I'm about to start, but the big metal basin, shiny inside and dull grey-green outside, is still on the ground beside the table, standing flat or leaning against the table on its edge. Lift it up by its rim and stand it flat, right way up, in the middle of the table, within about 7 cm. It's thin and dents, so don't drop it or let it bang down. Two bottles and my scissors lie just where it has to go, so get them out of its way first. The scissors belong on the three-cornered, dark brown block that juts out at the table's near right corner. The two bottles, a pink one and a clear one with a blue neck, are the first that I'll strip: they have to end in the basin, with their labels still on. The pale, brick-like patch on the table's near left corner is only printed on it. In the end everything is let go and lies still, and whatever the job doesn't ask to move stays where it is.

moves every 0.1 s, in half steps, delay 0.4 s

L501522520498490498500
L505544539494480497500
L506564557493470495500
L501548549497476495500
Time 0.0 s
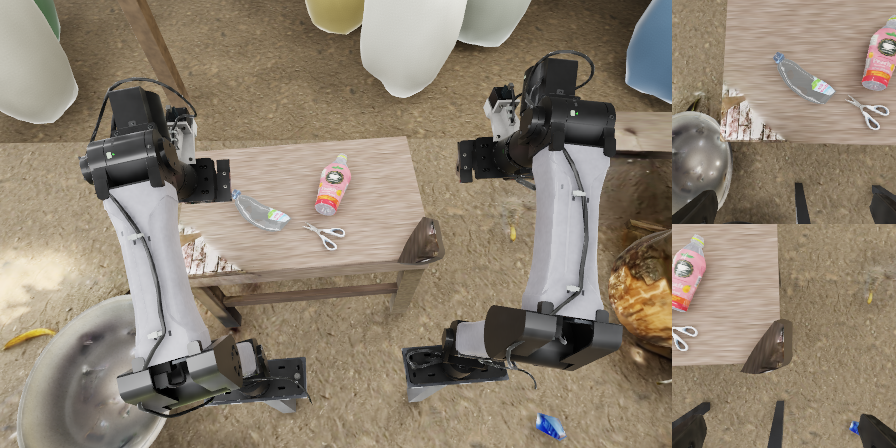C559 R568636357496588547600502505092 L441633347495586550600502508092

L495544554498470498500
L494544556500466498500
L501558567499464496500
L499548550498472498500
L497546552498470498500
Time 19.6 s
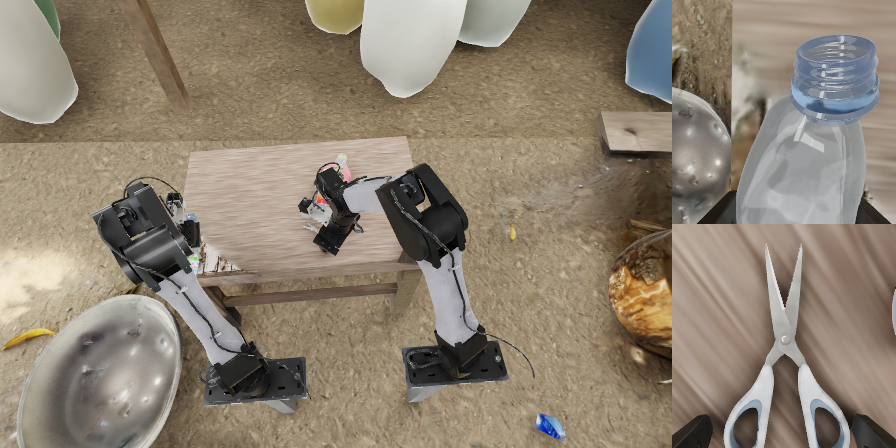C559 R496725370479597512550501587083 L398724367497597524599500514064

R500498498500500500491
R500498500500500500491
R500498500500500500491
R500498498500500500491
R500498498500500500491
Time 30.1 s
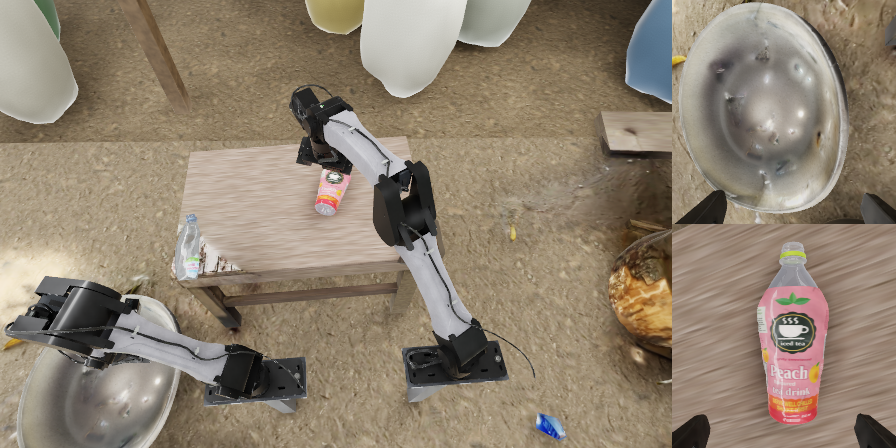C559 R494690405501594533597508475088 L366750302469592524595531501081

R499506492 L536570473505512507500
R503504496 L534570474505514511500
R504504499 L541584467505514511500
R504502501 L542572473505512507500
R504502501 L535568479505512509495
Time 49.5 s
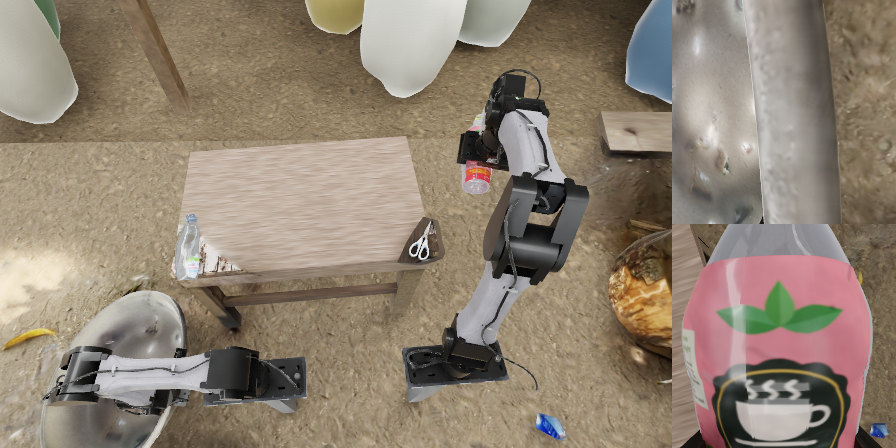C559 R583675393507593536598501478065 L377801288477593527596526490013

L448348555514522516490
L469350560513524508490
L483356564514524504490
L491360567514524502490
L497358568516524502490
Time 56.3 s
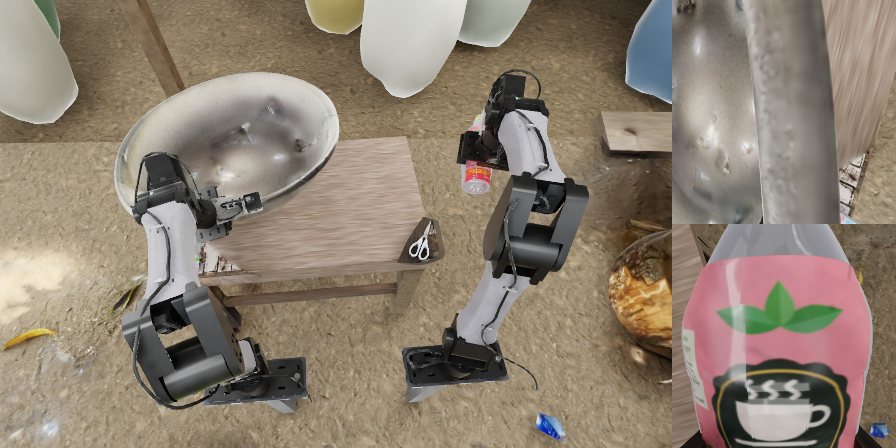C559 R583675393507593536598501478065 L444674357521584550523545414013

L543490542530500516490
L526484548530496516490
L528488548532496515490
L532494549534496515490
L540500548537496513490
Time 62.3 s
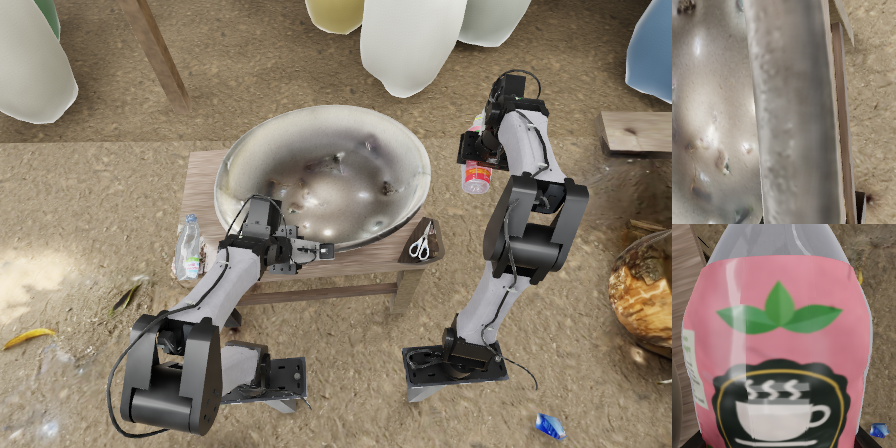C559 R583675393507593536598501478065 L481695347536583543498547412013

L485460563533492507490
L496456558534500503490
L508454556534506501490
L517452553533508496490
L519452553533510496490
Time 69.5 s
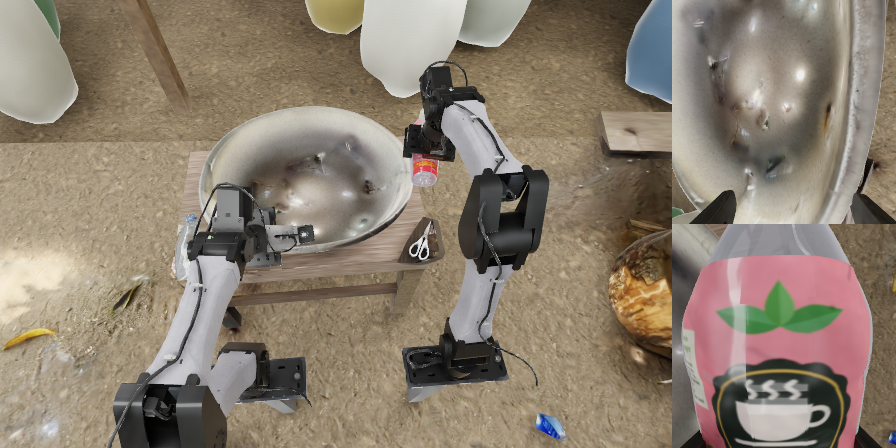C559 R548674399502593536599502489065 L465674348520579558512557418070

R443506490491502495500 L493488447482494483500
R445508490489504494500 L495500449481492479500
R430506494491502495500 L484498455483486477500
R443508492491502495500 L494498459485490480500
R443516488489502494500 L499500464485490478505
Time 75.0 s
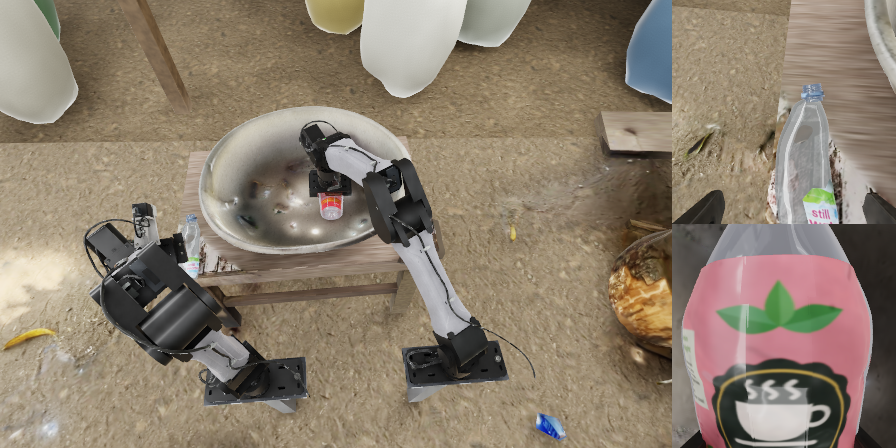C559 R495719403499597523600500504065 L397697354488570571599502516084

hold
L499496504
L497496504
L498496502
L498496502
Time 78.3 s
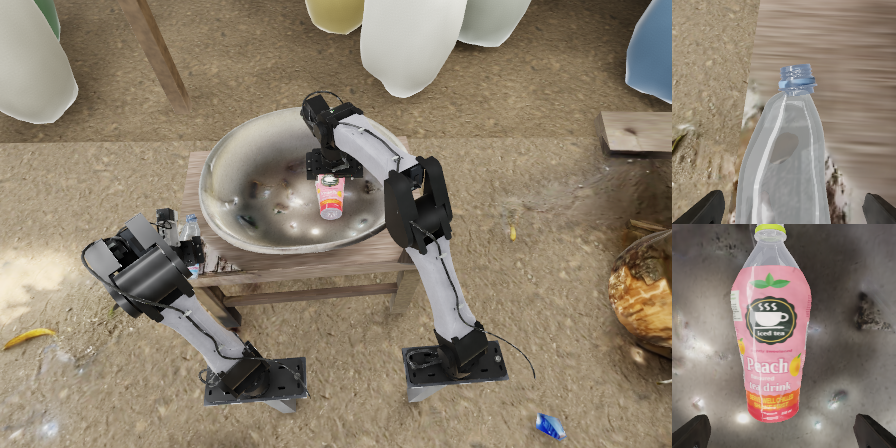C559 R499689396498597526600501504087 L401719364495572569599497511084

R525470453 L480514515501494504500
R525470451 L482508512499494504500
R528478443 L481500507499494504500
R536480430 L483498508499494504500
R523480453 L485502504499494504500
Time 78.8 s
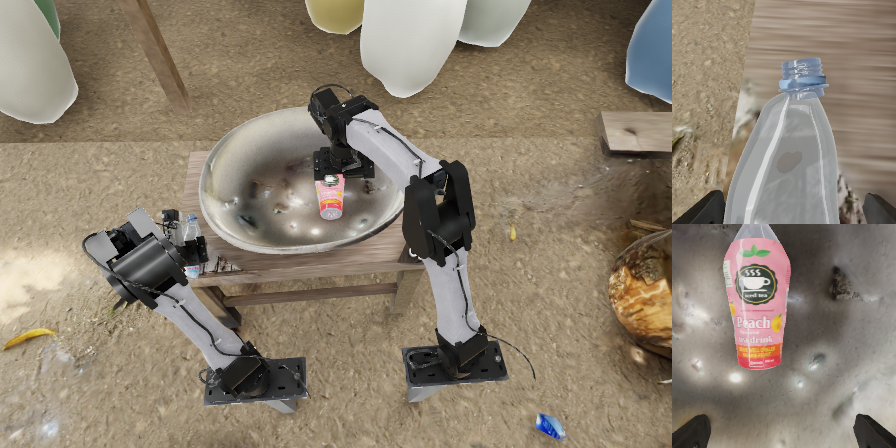C559 R505678386498597525600501504087 L400724368493571570599498512084

R523478453 L486502502499494504500
R526484445 L488502502499494504500
R531488434 L492502503
R521486448 L494500503
R518488458
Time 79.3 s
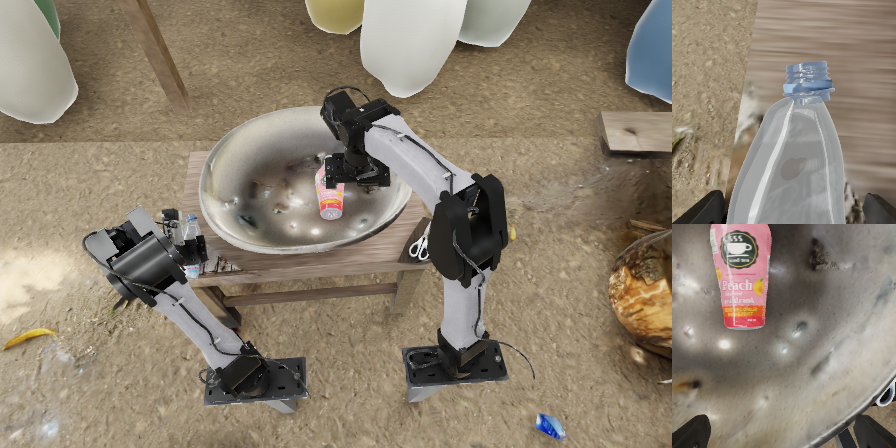C559 R512671375498597525600501504087 L398723368492571570599499513084

R517496462
R517502462497500495500
R515500466
R512498473
R509500479
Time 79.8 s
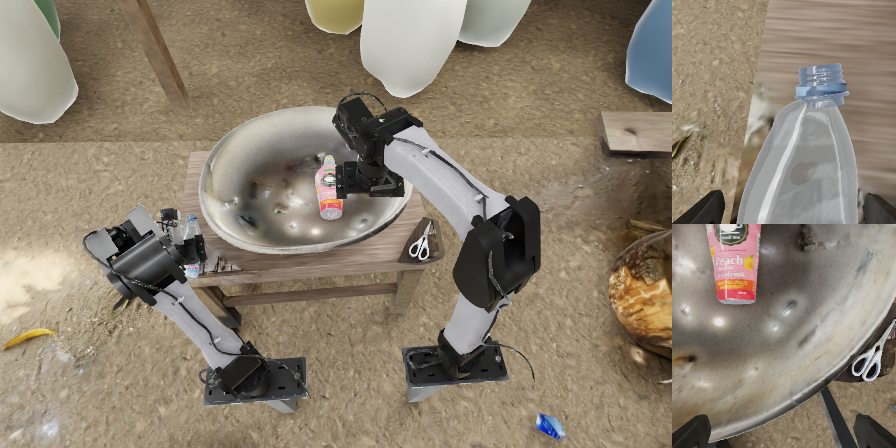C559 R517667365497597526600502504087 L397724369489571570599500515084

R508504483497502495500
R508506483497502495500
R508506483497502495500
R508504483497500495500
R504504486497500495500
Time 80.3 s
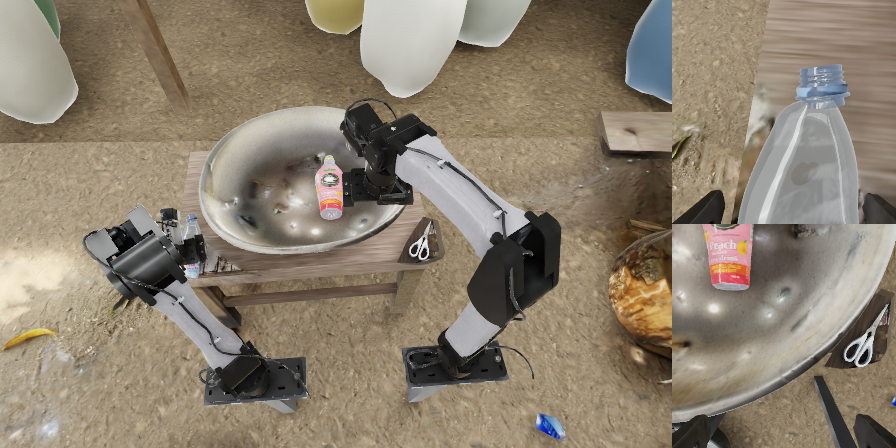C559 R520665360497596526600502504087 L397724369489571570599500515084

R501506492497500495500
R499510494497500495500
R499510496497502495500
R498510498497502495500
R498510498
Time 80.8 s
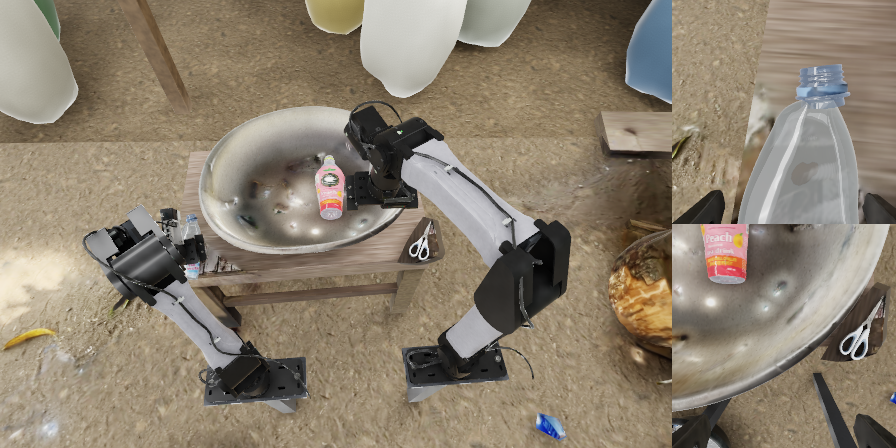C559 R522664357497596526600502504087 L397724369489571570599500515084

R500508500
R502508502
R502508502
R501508504
R501508504
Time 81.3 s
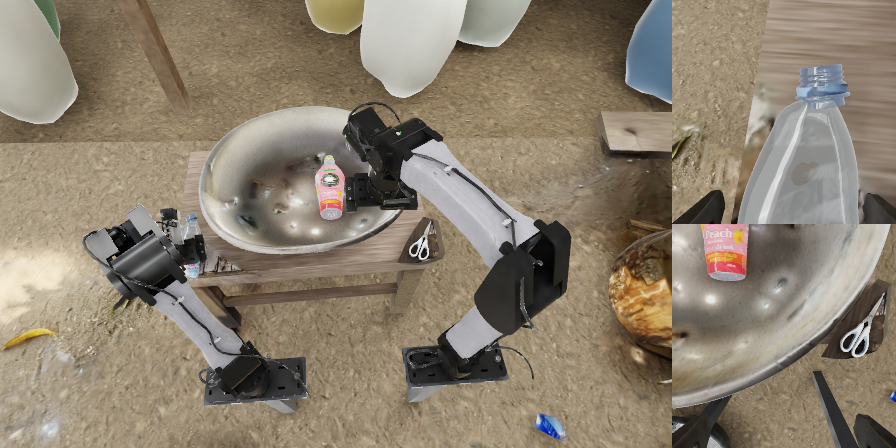C559 R521664356497597525600502504087 L397724369489571570599500515084

R499508504
R499506504
hold
hold
hold
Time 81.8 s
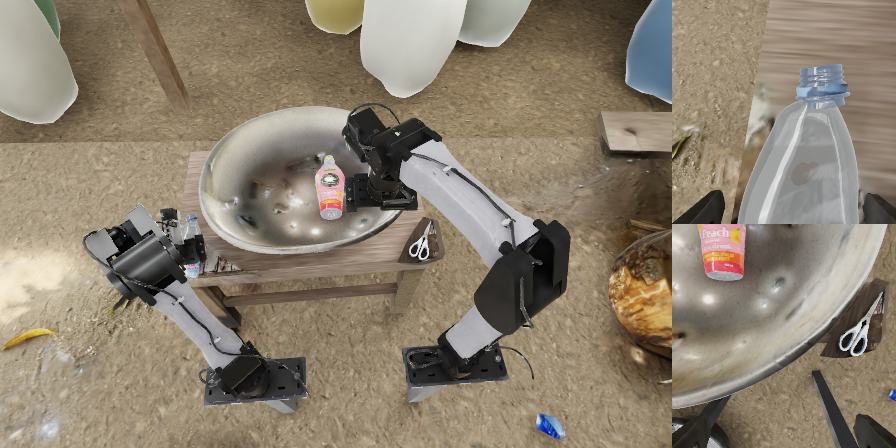C559 R522665356498597525600501503087 L397724369489571570599500515084

hold
L502500498500502500495
L502500500500502500495
L502500500500502500493
L502500500500500498493
L502500500500500498493
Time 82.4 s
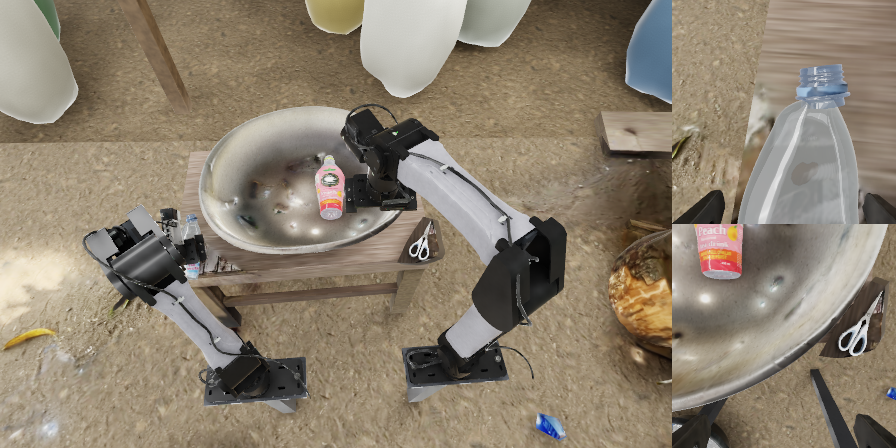C559 R522665356499597524600500503087 L397724369489571570599500515083

L502500500500500500493
L502500500500502500493
L502500500500502500493
L500500500500500500493
L500502500500500500493
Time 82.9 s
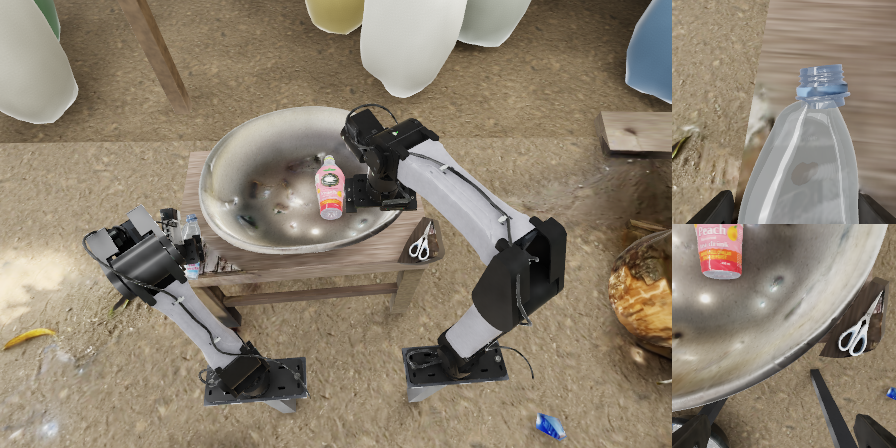C559 R522665356499597524600500503087 L397724369489571570599500515071

L500500500500500500493
L500500500500500500495
L500500500500500500495
L500500500500500500506
hold
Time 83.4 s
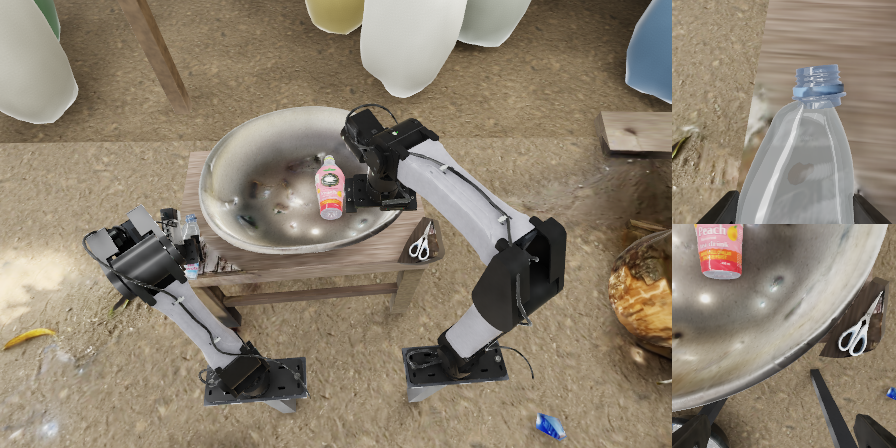C559 R522665357499597524600500503087 L397724369489571570599500515064

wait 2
L502478486
L502454472
L501418448
L498384425
L496370415
L506378414
L526390429491506493500
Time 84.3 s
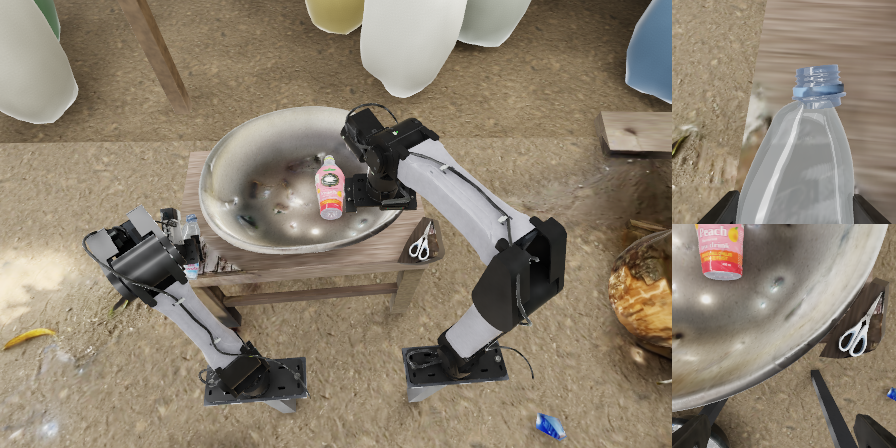C559 R521665357499597525600500503087 L398720367490571570599499514064

L535388448489508490500
L545378482493508491500
L552374503495506493500
L568410521495504493500
L580448535493504491500
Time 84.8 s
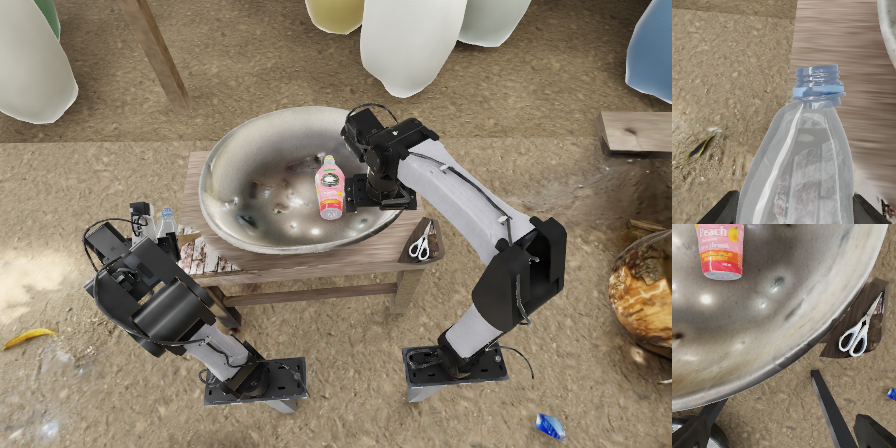C559 R521665357499597525600500503087 L395693356487569572599502515064

L576474537491498491500
L563482539493492495500
L552478546496488499500
L548478551500488502500
L523476536501486504500
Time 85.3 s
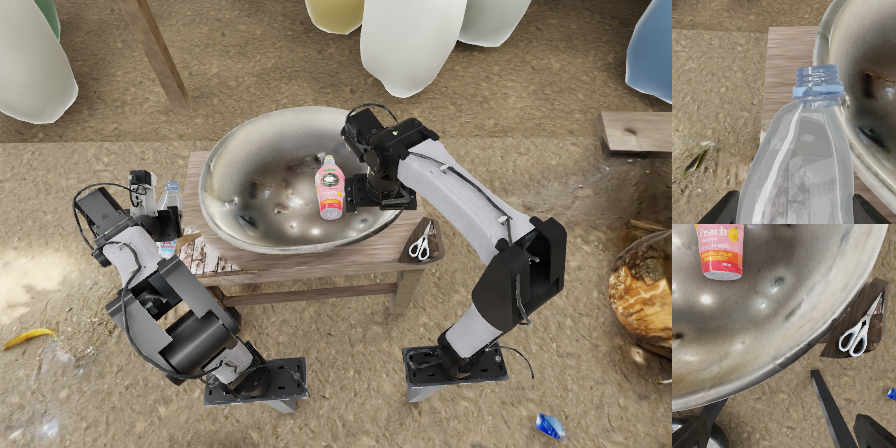C559 R521665357499597525600500503087 L407678363496569572600500506064

L519478541503486505500
L521480551505486507500
L535482565505490507500
L521480551505490507500
L515478551507488505500
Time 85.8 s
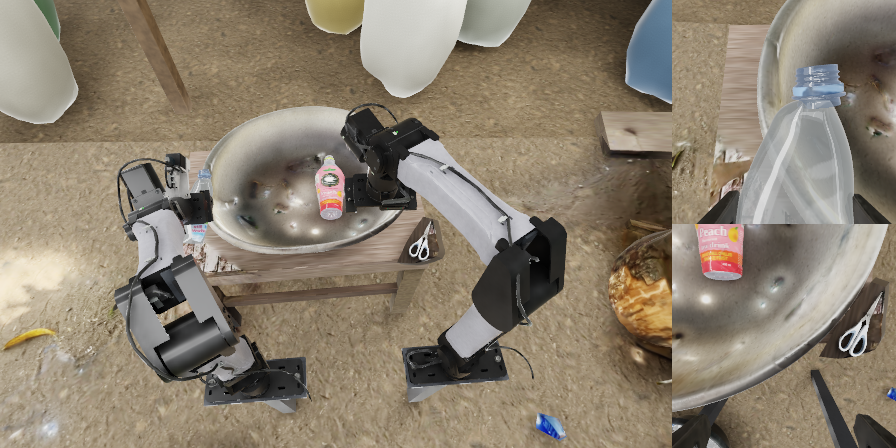C559 R521665357499597525600500503087 L420678371498572569600498505064

L519476555507486505500
L537478570507488505500
L525478554507490505500
L521478553509488505500
L520478557509486507500
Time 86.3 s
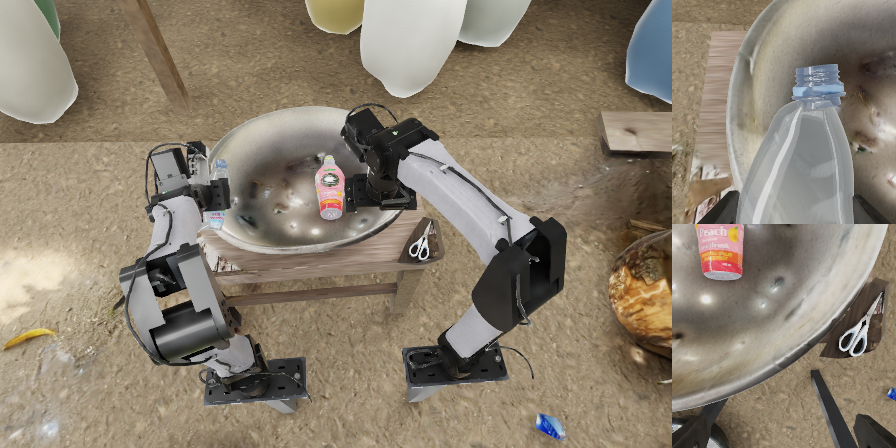C559 R521665357499597525600500503087 L429679381498573568600498505064

L535476571509488507500
L527476556509490505500
L521482553509490505500
L521490555509488505500
L533496569509488505500
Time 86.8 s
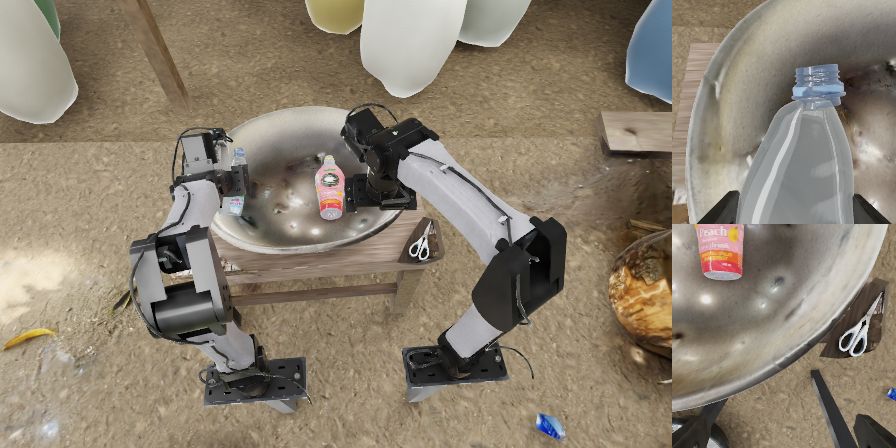C559 R521665357499597525600500503087 L441679392499574568600498503064

L527492552509490505500
L522502547510490503500
L516512549512488504500
L524526560512490504500
L529542554511492506500
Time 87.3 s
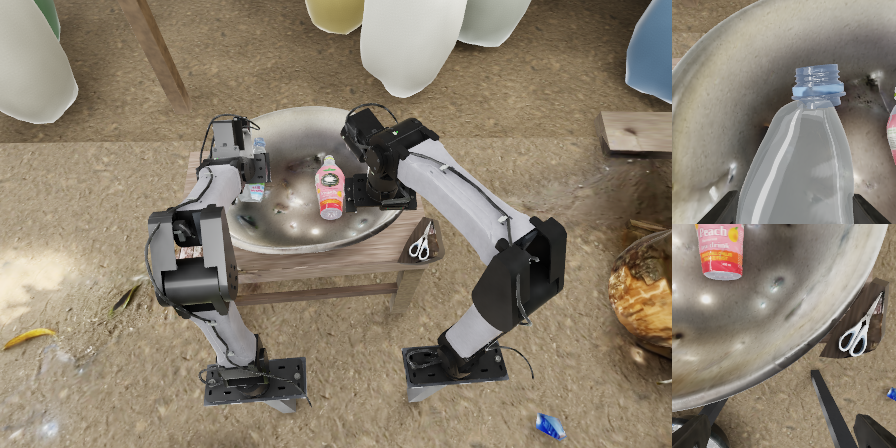C559 R521665357499597525600500503087 L449682400500574567600499501064

L523546550512492504500
L514544546514490504500
L501522536514490504500
L500530530514490504500
L502540529514492504500
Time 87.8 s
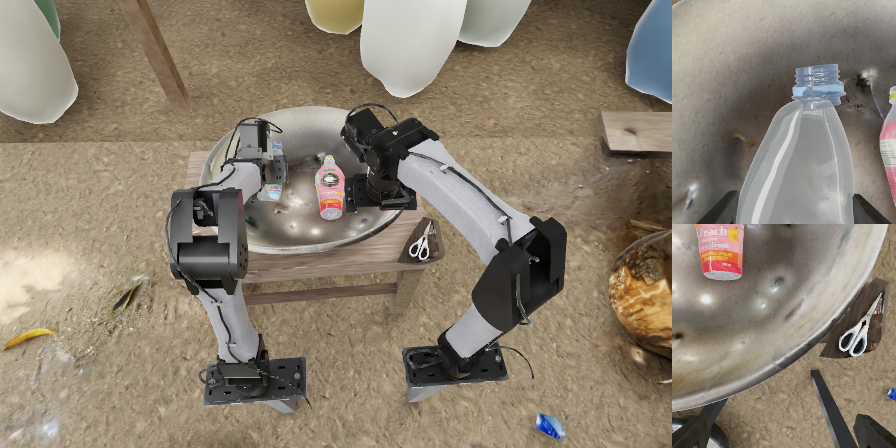C559 R521665357499597525600500503087 L458694407501575566600499500064

L505558525512492504500
L502554514505492505500
L497548506505492505500
L491536507507490505500
L489534507508490503500
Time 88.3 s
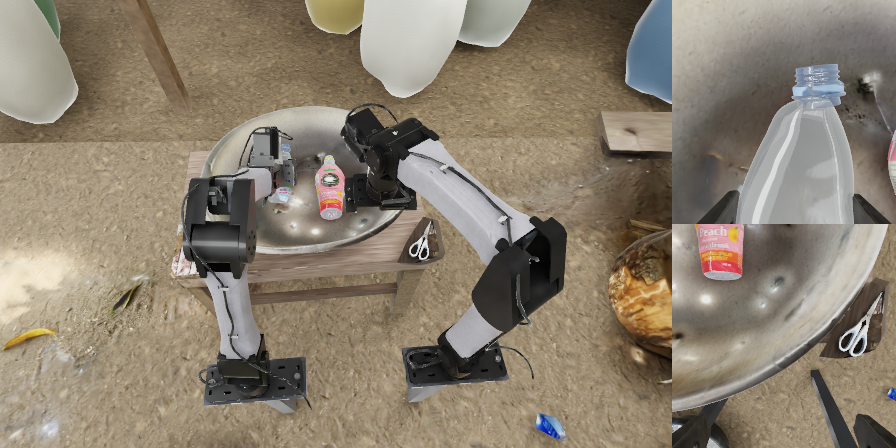C559 R521665357499597525600500503087 L461704413501573569600499500064

L490538501506490503500
L490534499505492505500
L490522499505492505500
L490516501505492505500
L490514499503492505500
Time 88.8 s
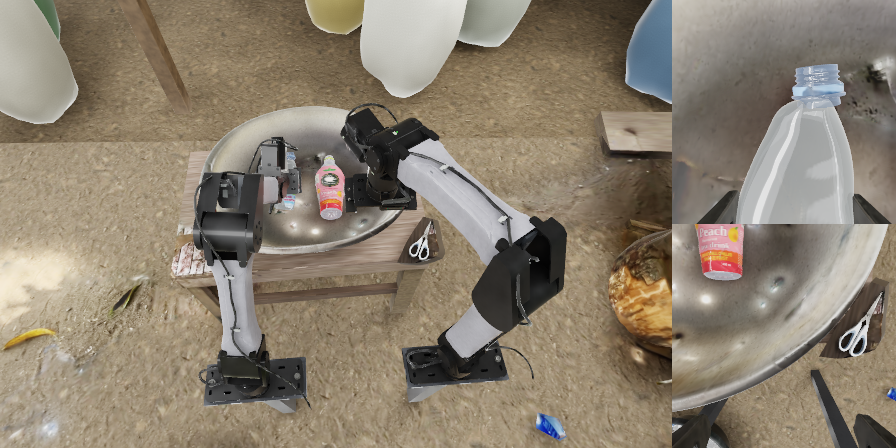C559 R521665357499597525600500503087 L463714414501572569600499500064

L488520496503492505500
L489524494501492504500
L489526494501492504500
L489520494501492504500
L489512494501492504500
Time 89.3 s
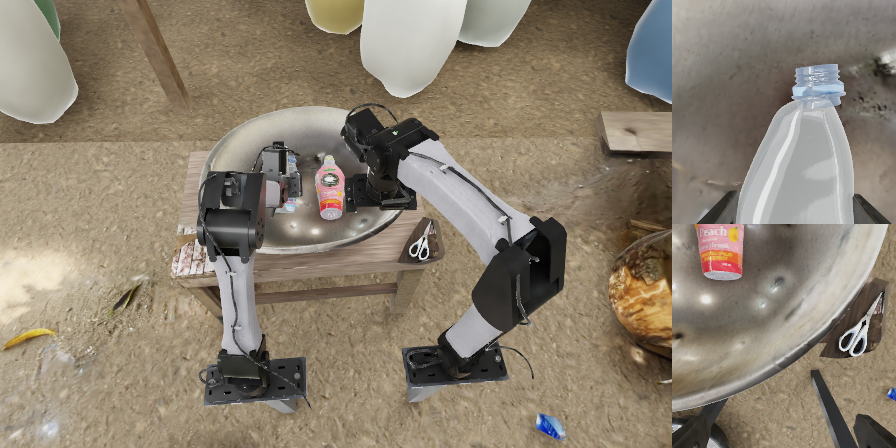C559 R521665357499597525600500503087 L463717414501571570600499500064

L489508494501492504500
L489506494501492504500
L489506494501492504500
L489506492501492504500
L491506495501492504500
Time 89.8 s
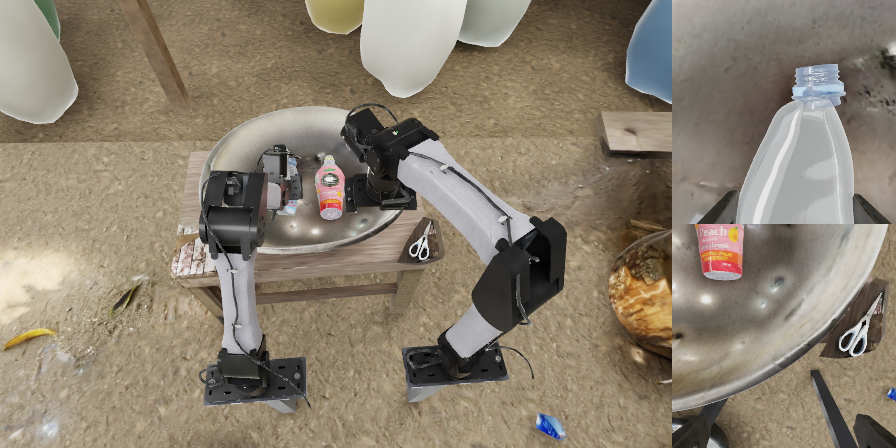C559 R521665357499597525600500503087 L463719414501572570600499500064

L492504497502494502500
L496500499
hold
hold
hold
L500500500500502500523
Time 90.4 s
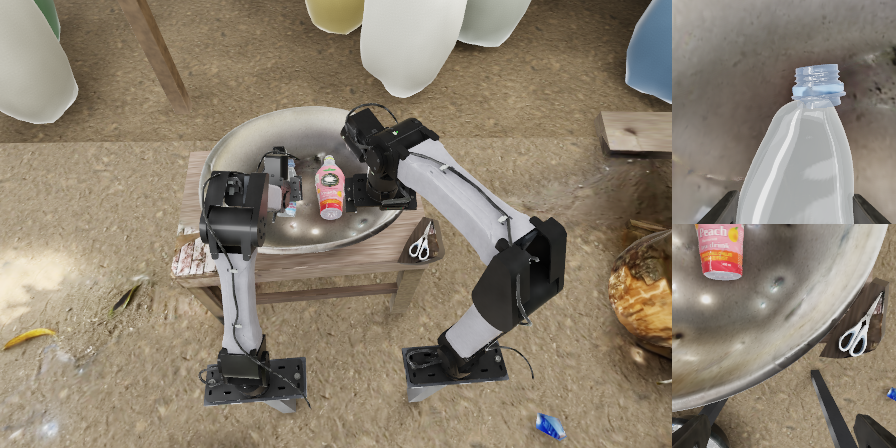C559 R521665357499597525600500503087 L462720414497571570600501503064

L500500500500502500523
L500500500498502500514
L500502498
hold
hold
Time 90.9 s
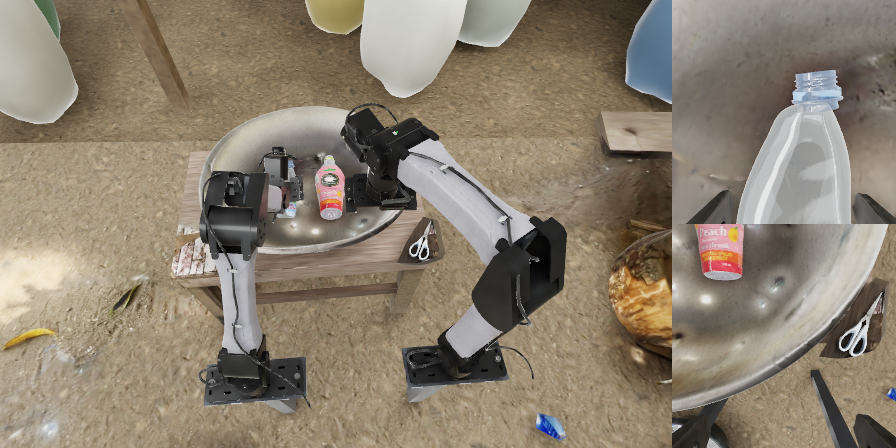C559 R521665357499597525600500503087 L461720414496570571600501504079

L502460482
L503416464
L503374452
L503330460
L503320462508500499500
L503342446
L502370424
L501382407492502501500
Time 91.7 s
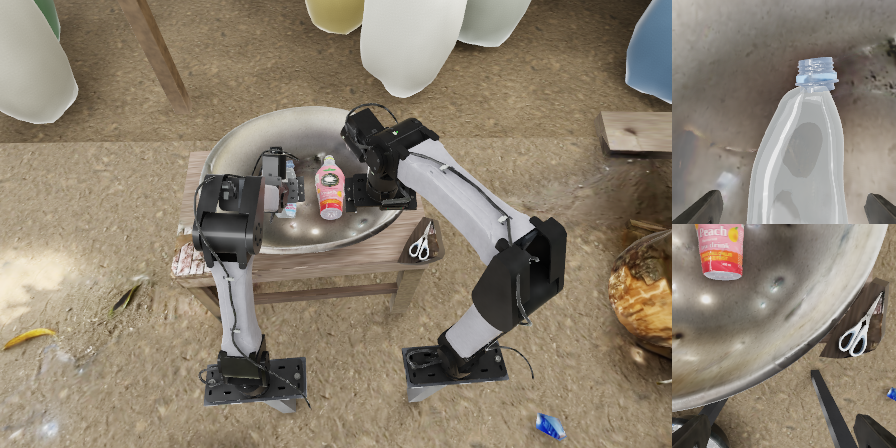C559 R521665357499597525600500503087 L461708409496571570600501504086

L499392389492502501500
L499404375492502501500
L500418365490502501500
L501426361490502501500
L500454399492500501500
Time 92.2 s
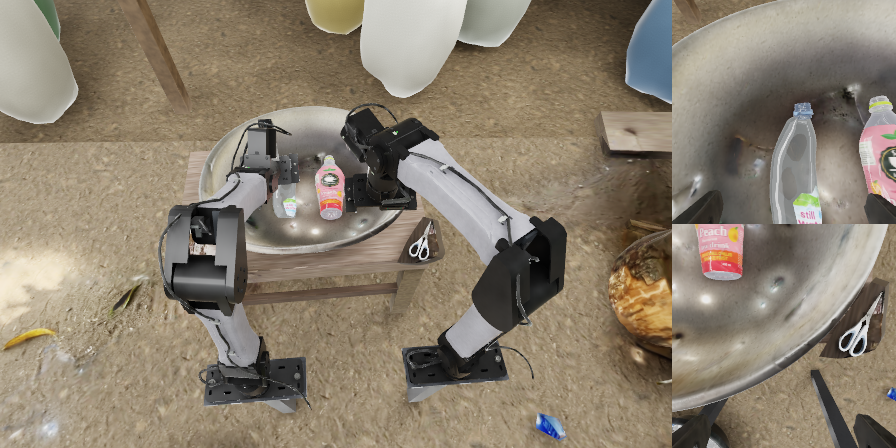C559 R521665357499597525600500503087 L460679398496568573600501504086

L499482435492500501500
L499504465490500501500
L499512476490500501500
L500504482
L500500486
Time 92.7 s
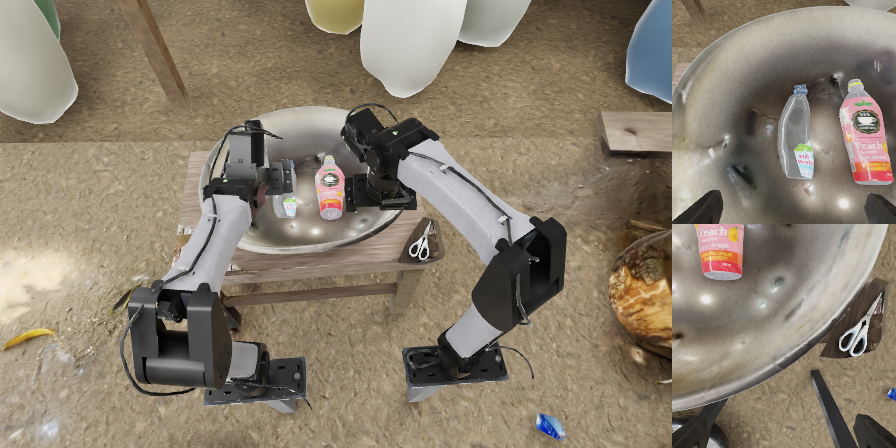C559 R521665357499597525600500503087 L460663380497568574600501503086

L501498490
L501494492
L501492494
L501490496
L500492500
